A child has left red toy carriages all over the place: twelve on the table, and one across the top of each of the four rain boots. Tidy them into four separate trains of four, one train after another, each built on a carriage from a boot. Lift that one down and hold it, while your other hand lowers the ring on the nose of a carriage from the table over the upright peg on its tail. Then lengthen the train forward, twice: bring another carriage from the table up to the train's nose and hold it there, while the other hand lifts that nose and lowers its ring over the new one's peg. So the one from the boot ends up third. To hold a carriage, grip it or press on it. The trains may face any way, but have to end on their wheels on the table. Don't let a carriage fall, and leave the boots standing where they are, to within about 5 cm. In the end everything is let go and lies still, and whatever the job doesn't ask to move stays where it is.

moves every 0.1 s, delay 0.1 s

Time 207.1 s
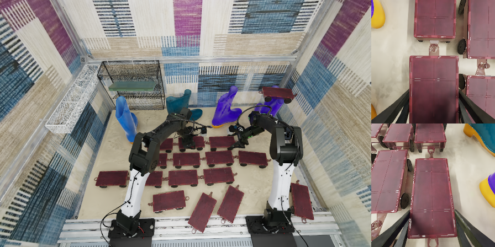C551 R560716380427568497497502600075 L507711377541591500508496400075

L501493500
L501493500
L501494500
L501496500
hold
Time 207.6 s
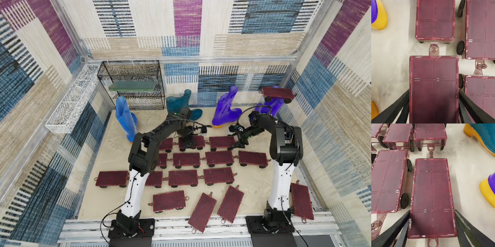C551 R560716380427568497497502600075 L508710377542591501509497400075

hold
L500502500
L499502500
L499502500
L499502500
L499502500
L499502500
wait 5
L500501501
L500502501
L500504502
L500505502
L500506502500500501500
L500507502
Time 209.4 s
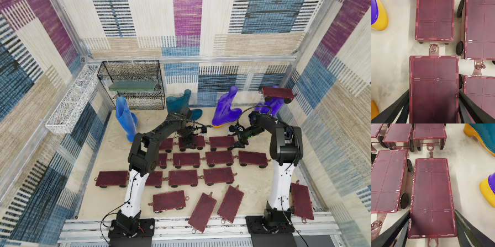C551 R560716380427568497497502600075 L508709377542591501509497400075

L500509502
L500510502499500501500
L500512501
L499513501498500502500
L499515501498500502500
L499517500497500502500
L499518500497500502500
L499520500497500503500
L499521500496500503500
L499521499496500503500
L499520500497500503500
L499517500497500502500
L499516500498500502500
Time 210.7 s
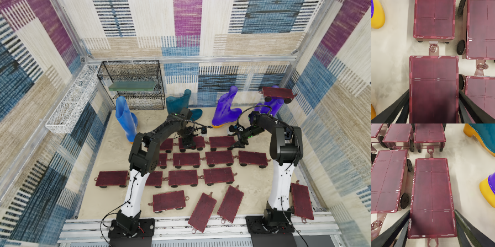C551 R560716381427568497497502600075 L508711377541591500509496400075

L499516500498500502500
L499516500498500502500
L499515500498500502500
L499511500
L500505500
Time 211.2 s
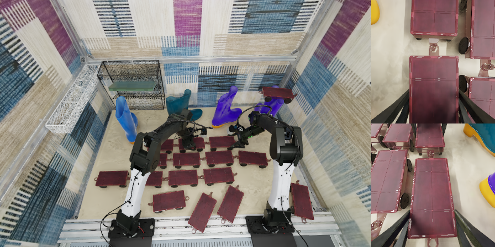C551 R560716381427568497497502600075 L508714377540591499509495401075

hold
hold
R500501501500500499519 L500501500500500501519
R500501501500500499519 L499500500500500501519
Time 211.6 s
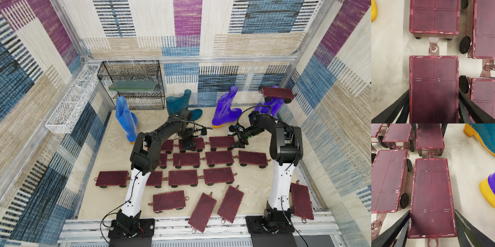C551 R560716381427568497497501600077 L508715377540592499509495401078

R500499500500500500514 L500500500499500500512
R498491499
R497488500
R497488499 L501498499
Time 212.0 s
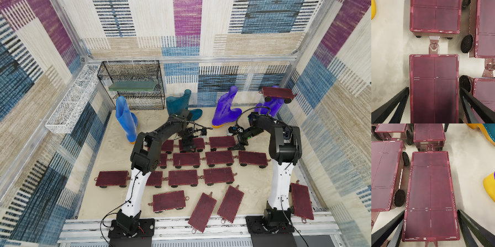C551 R561719381429570496497502600092 L507716377539592499509495401092

R497485500 L501495499
R497482501502500503500 L501494500500501499500
R497471502503500502500 L501487500
R497460503504500502500 L501480500
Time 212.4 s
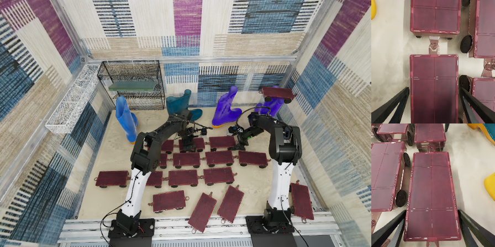C551 R561719381429570496497503600092 L507715377539592499509495401093

R497441498507499501500 L504470499
R496428492508497500500 L507463498500501498500
R493437470508491496500 L526467497500501493500
R490452450507485492500 L543475496499502488500
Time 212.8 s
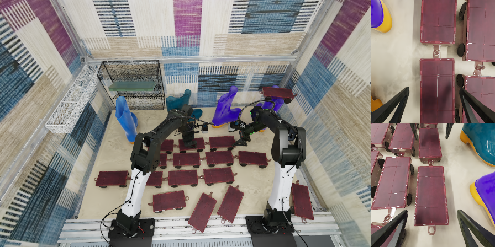C551 R560704381429570499496497600092 L509706379541591501509497400093

R487480427504478488500 L565487496498503482494
R488501415501474484500 L579496497498503478494
R491512412502473482500 L585499501499503476500
R493513414505472482500 L586495505500502474500
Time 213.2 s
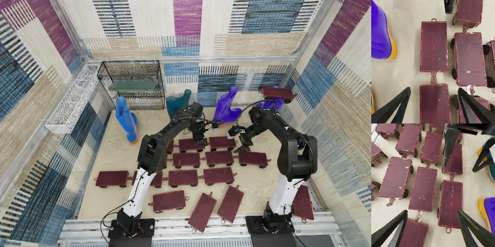C551 R555695364435576491480494598092 L524701379551586500505497400087

R495510417508472482500 L571489508501501476500
R495508421510471483500 L555486508502501480500
R495509423510472484500 L532485507501500486500
R495511424510473485500 L519486507501500490500
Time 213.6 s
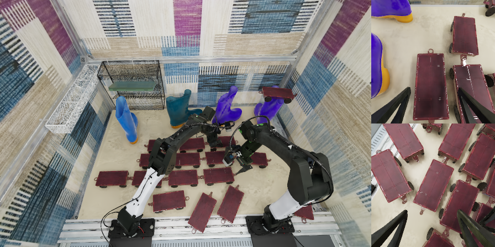C551 R549698331456586476447497585092 L548704378567574498501496400087

R496512427510474486500 L510489505501500493500
R497511430511476486500 L507492503501500494500
R499511441510481488500 L506494502501500495500
R500510450509486489500 L505495502500500496500
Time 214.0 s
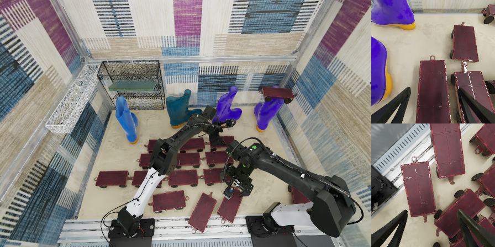C551 R545700304475593472422498562092 L550702380570571499502497400087

R502509471507494491500 L503495501500500497500
R503508485505498493500 L502496501
R503506497504502496500 L501497501
R504505502503502497500 L500498500
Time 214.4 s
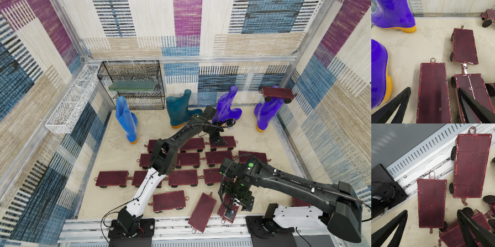C551 R544702292486596475414501552092 L551701380572569499502497400087

R503504502503501499500
R503504502
R502503501 L499498500
R502503501 L499497500
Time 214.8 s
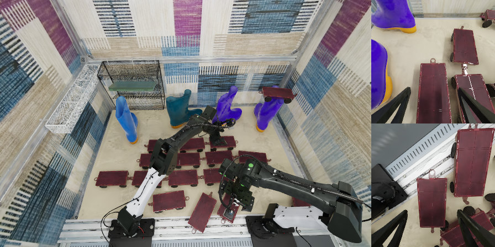C551 R544702292487596476415502553092 L551702380572569499502496400087

R502502501 L499497500
R501502501 L499497500
L499497500
L499497500
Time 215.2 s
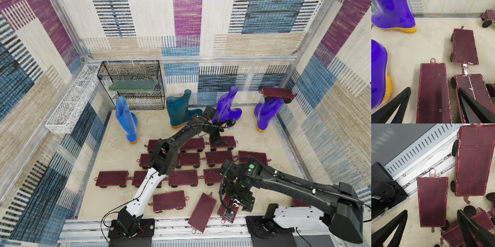C551 R545703293487597477415501553092 L551702380572569499502496400087

L499497500
L499498500
L499497500
L499498500
L499498500
L499498500
L499498500
L499498500
L499497500
L500497500
L500497500
L500497501
hold
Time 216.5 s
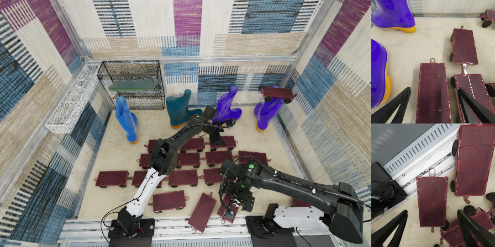C551 R545703293487597478415501553092 L551702380572569499502496400087

hold
hold
R500504500 L501503501
R500508500 L501507502
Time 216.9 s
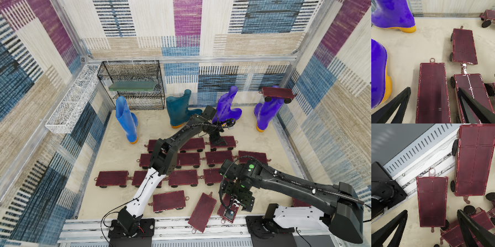C551 R545703293487597478415501553092 L551701380572569498502496400087

R500516500 L501516502501499499500
R499521501 L501524502501498499500
R497523502 L502526503502498499500
R495522503 L504522507503498498500
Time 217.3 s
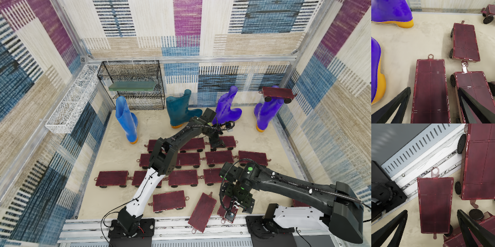C551 R546708292488597477415502553092 L550707378571570497502494400087

R494520504 L505517509504498497500
R494519504 L505516508504499497500
R495515504 L503517506
R495512504 L503514505
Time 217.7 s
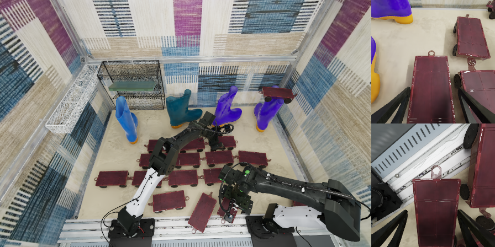C551 R546714292488597477415502553092 L550712379572569499503496400087

R495507504 L502511504
R496505503 L501511503
R498503502 L501511503
R499503501 L501510503
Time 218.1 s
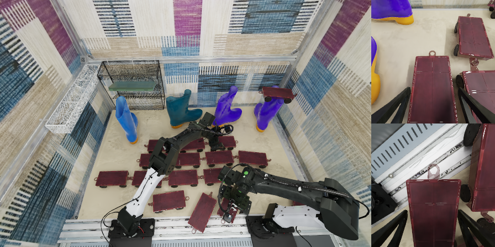C551 R545716292487597478415500553092 L551713379573568500502497400087

R499502501 L501510502
R499502501 L501510502
R500501501499500499475 L500511501499499501481
R500501501499500499475 L499511500498499501481
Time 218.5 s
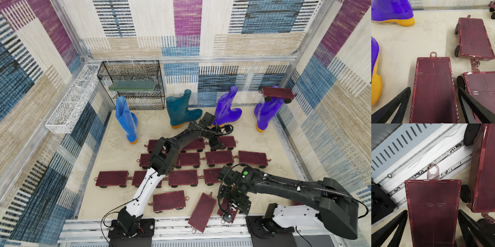C551 R545717292487597478415501553086 L551712380574568501503499400083

R500500501500500500486 L499511499498499502490
R499499500500500500493 L499511499498499502494
R499500500500500500493 L499511499498500502494
R500500500500500500493 L498511499498500502494
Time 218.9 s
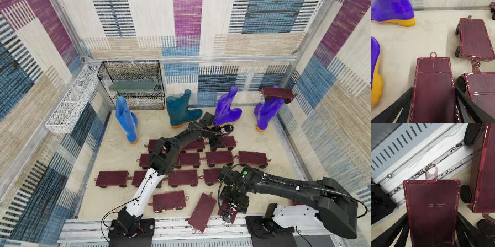C551 R545717292487597478415501553074 L551712380574567501503499400075

L498511499498500502504
L499510499
L499510499
L498510498
L497510497
L496510497
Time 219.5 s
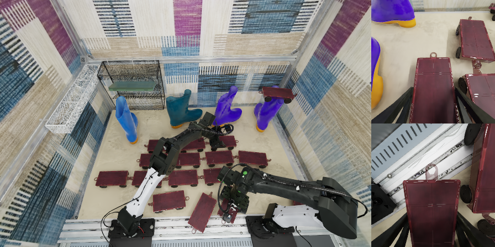C551 R545717292487597478415501553074 L552712381574567501503498400075

L496510497
L496510498
R499496500 L497508497
R499491501 L497505497499500502500
R499478501 L496499497499500500500
R499465501 L496492497
R501453502501503501490 L496489497499500498500
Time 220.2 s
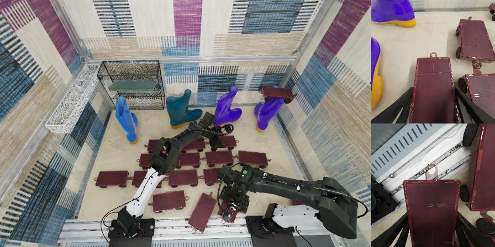C551 R545714293488597477415502553074 L552712381575567501503498400075

R506448502501506501490 L496485495
R516458508499519500490 L497484495
R523471515498532498490 L496484495
R529485523497544498490 L496484495
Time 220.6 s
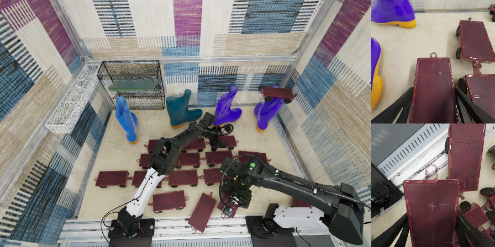C551 R545701296483597481421498561074 L552712381575566501503498400075

R527491527497550499490 L496484495
R526494531498554500490 L496484495
R525497532498555500490 L496484495
R525498532499556500490 L497485495
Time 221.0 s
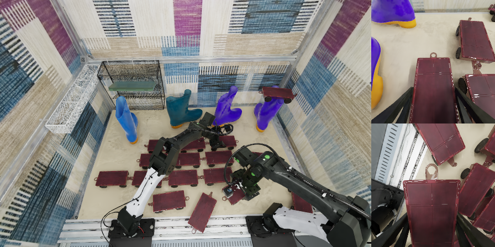C551 R554699306477597489461501592074 L552712381575566501503498400075

R524499533500557500490 L498485496
R524499536501557501490 L500485497
R524498538502558501490 L501486499
R525498540502559501490 L503487501501500497500
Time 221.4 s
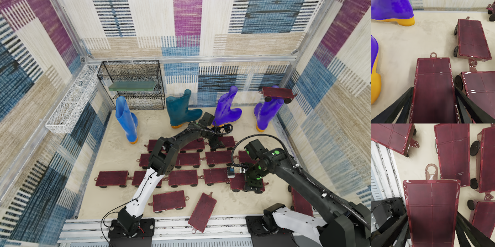C551 R563699316475597500516504599074 L551712379574568500503496400075

R525498540502559500490 L504487502502500497500
R525498542503560500490 L504487503502500496500
R526495545505560500490 L504488503502500496500
R526492549506561500490 L504488503503500496500
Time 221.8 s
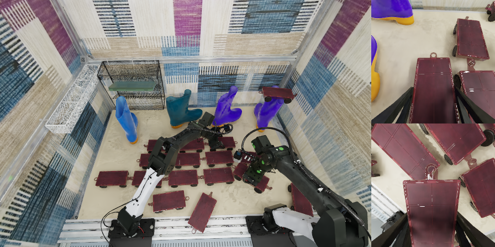C551 R572701324481598510567506574074 L550711379573568499504495400075

R527489551507562500490 L505488504503501496500
R527489552508562500490 L505489505504501497500
R529489550508562499490 L505490505504501497500
R530489549508563499490 L504491506504500497500
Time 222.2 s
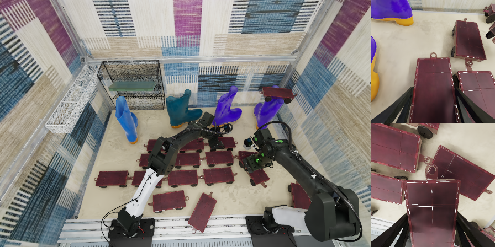C551 R579701335492598517597504525074 L550711378574567498503494400075

R531489549508563498490 L504491505504500498500
R532489548508564498490 L503493504503500498500
R532489547508564497490 L502495503
R533489545508564497490 L501496501
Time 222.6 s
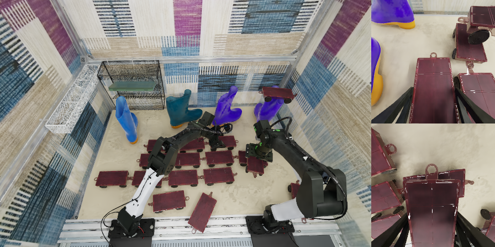C551 R586701347505598518594501467074 L551709379575566500503496400075

R534490542506564497490 L500498501
R535490539505564497490
R535491536504564496490
R535491532503563496490
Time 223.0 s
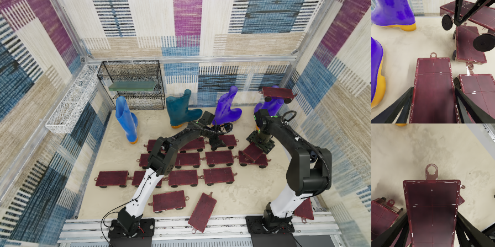C551 R593701360516598513560501420074 L551708380576565501503497400075

R534492529502563496490
R531500523501556496490
R527508517500550495490
R518523505499535495490
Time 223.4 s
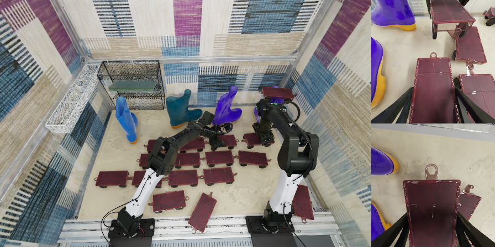C551 R600701373521598504507502400074 L551708380576565501503497400075

R511534501499523495490
R507534499501513495490
R506533502502508495490
R506524505503505495490
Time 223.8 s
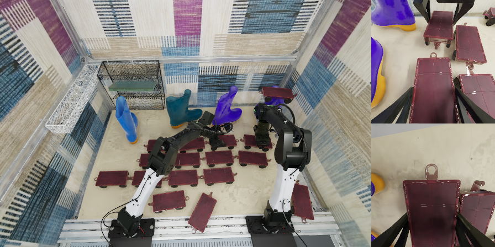C551 R601712373521598495485498401074 L551708380576565501503497400075

R506515507504503495490
R506506506503502495490
R506502503502502495490
R506501502501502495490
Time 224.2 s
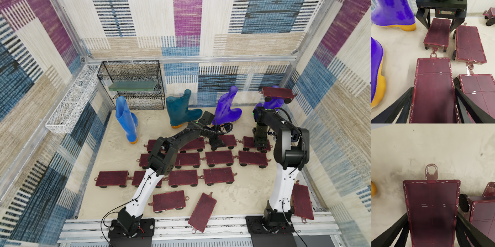C551 R602717374521598496483500402074 L551708380576565501503497400075

R506501500501502495490 L500501500
R506501499500502495490 L504501499
R506501499500501495490 L507501500
R505501499500501496490 L512502500499501501500
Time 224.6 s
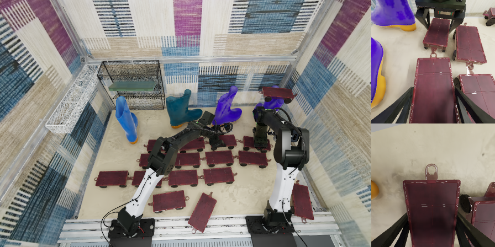C551 R602717374523597497482501402074 L552708380576565501503498400075

R504501499 L515505499
R502500499 L514518496497501503500
L512538490493501505500
L508550487491501507500
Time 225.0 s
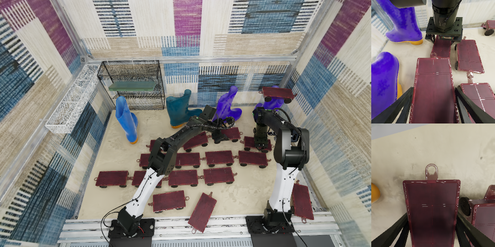C551 R603717374525597497481502402074 L555697383580560505503505400075

L505550488491500507500
L502543491492500507500
L501536493493500506500
L501536493493500506500
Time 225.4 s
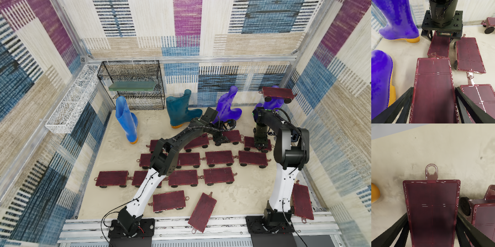C551 R603717374525597497481502402074 L557701382579561503502503400075

L501536493494500506500
L500536492494500506500
L500533492494500505500
L500523494496499504500
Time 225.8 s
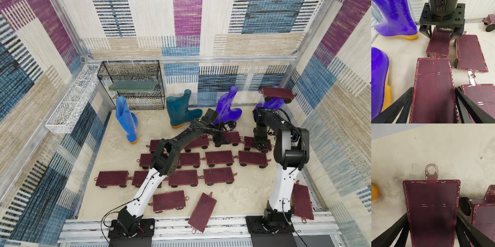C551 R603717374525597497481502402074 L557705381578563501502500400075

L499512497497499503500
L498505499
L498503501
L499502501
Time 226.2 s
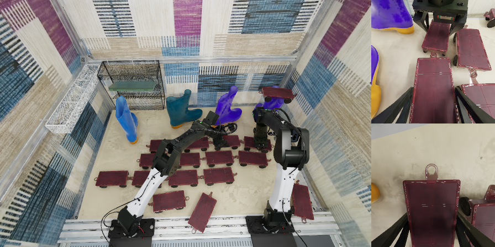C551 R603717374525597497481502402074 L557709380576565499502497400075

L499502501
L499502501
L499502501
hold
hold
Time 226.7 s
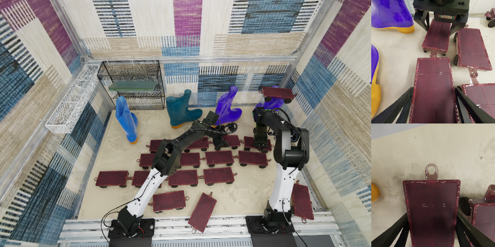C551 R603717374526597497481502402074 L557710380576566500502497400075

hold
hold
L500497500
L500495500
L500495500
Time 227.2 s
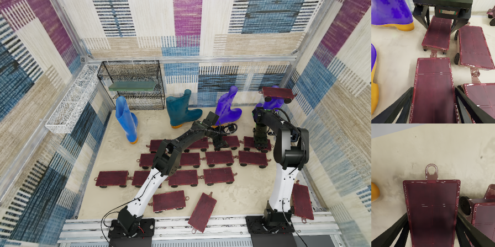C551 R603717374526597497481502402074 L557711380575566500503496400075

L500495500
R501500500500500500519 L500495500501501499519
R502500500500500500519 L500495500501501499519
R501499500500500501514 L500495500501500499512
R500498503 L501495500
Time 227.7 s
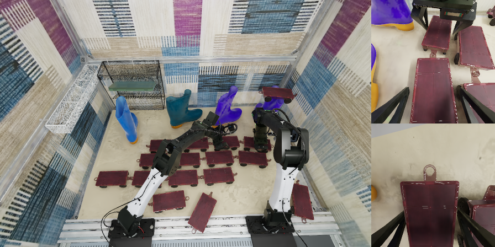C551 R603718373526596496482501402092 L557711380575566499503496400092

R500498503 L501495500
R499498503 L501495501
R499496503 L501494501
R498494504502500501500 L501492501
R498485504 L501486501
R498476503 L501479500
R497460502503498501500 L499455500503500497500
R494449500503496500500 L498434500504500496500
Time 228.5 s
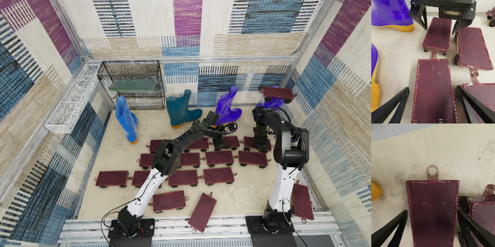C551 R603715374526596497482502402092 L557709380575566500503497400092

R482449498503484499500 L488421498506500496500
R471453497503472497500 L479413497507501495500
R457469496502458494494 L463437493505501498494
R452483496501450492494 L449467496503500501494
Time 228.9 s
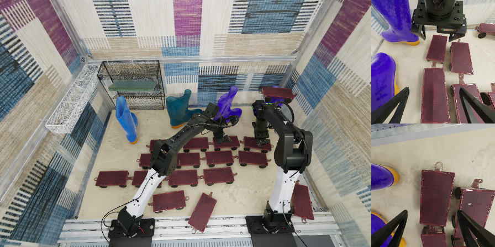C551 R598703376527596505497506400091 L555688379578562503502503400091

R451494498501446491500 L434500496500500506500
R453496505503444491500 L429515498500500507500
R453494510506443492500 L426517496500501507500
R452491512508442493500 L424511493501502506500
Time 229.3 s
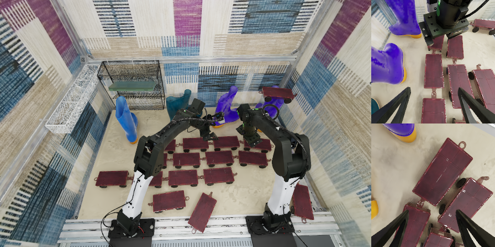C551 R581703372527595516549501413087 L534686378574567503504501400087

R449491512510442494500 L423506490502503506500
R447491513511442495500 L421508485500504506500
R445494513510441497500 L420518483497505508500
R442495513510440499500 L420528482495505509500
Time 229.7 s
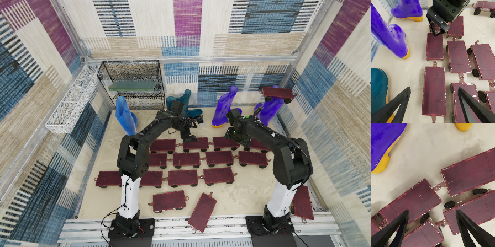C551 R567704373518593532588499453087 L508689378569572505505502400087

R440494513511440501500 L420530485495505510500
R437491511511439502500 L421526487495505510500
R434487510512438505500 L426519490497505509500
R433485510512437506500 L431519490497506510500
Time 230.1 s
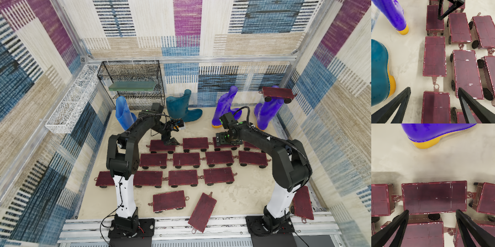C551 R552706375497592540600499509087 L482696378564577503505500400087

R432486507511437507500 L451517488496506508500
R431488506511437508500 L469515488495505507500
R428490506510436510500 L486514489495504505500
R428491504508436510500 L494514490494503504500
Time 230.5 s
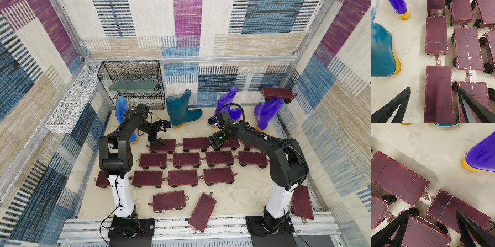C551 R536705377471589536579501561087 L467698378559580504503503400087

R431492501507437511500 L496513491494502503500
R434492495505438511500 L497513491493502503500
R445495488502446510500 L497513491493501502500
R453496484500453509500 L498513492493501502500
